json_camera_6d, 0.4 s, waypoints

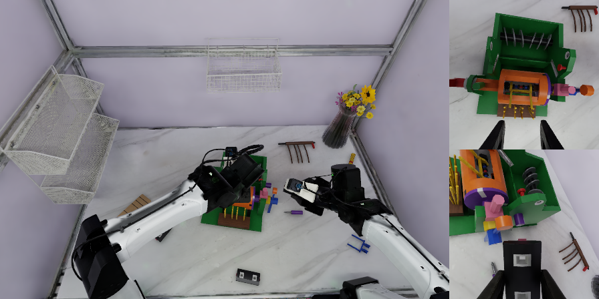R 229 131 822, -52 -5 86, 35 -92 16, 35. L 29 115 771, 14 8 99, 99 -2 -14, 38. Camera 878, 0 -64 -77
{"right": {"position": [0.229, 0.131, 0.822], "rotation": [-0.781, -0.381, -0.494, 0.351, -0.923, 0.157], "gripper": 0.035}, "left": {"position": [0.029, 0.115, 0.771], "rotation": [-0.005, -0.997, 0.083, 0.990, -0.017, -0.142], "gripper": 0.038}}

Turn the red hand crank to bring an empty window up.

{"right": {"position": [0.229, 0.131, 0.822], "rotation": [-0.781, -0.381, -0.495, 0.351, -0.923, 0.156], "gripper": 0.000}, "left": {"position": [-0.011, 0.112, 0.726], "rotation": [-0.212, -0.935, 0.285, 0.964, -0.248, -0.098], "gripper": 0.038}}
